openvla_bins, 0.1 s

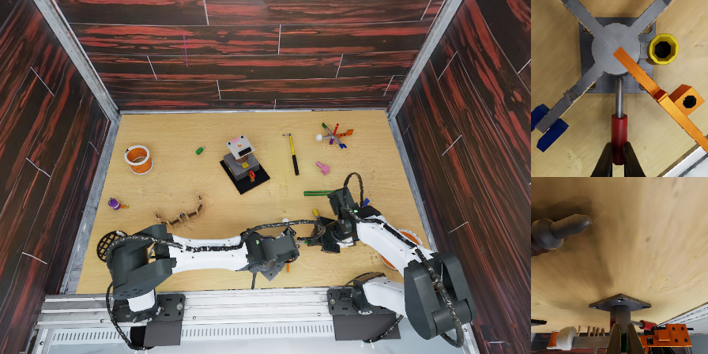R 141 203 913, -52 43 74, 1 87 -50, 6. L 14 257 892, 18 32 93, 71 61 -34, 12. Camera 936, 1 -50 -86

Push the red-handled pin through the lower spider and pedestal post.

128 128 128 128 128 128 0 128 127 128 128 129 128 0
